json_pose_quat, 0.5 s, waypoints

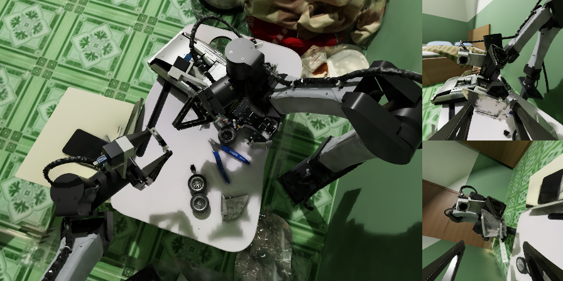R 252 -40 193, -6 100 -5, 36 -3 -93, 93. L 239 20 192, 11 -99 -2, -99 -11 7, 61. Camera 59 5 799, 20 -13 -97, -54 -84 0
{"right": {"position": [0.252, -0.040, 0.193], "rotation": [0.680, -0.709, -0.153, -0.108], "gripper": 0.093}, "left": {"position": [0.239, 0.020, 0.192], "rotation": [0.486, 0.545, -0.459, 0.505], "gripper": 0.061}}

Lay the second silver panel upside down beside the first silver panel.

{"right": {"position": [0.245, -0.039, 0.208], "rotation": [0.692, -0.691, -0.175, -0.117]}, "left": {"position": [0.236, 0.018, 0.203], "rotation": [0.482, 0.518, -0.477, 0.521], "gripper": 0.020}}
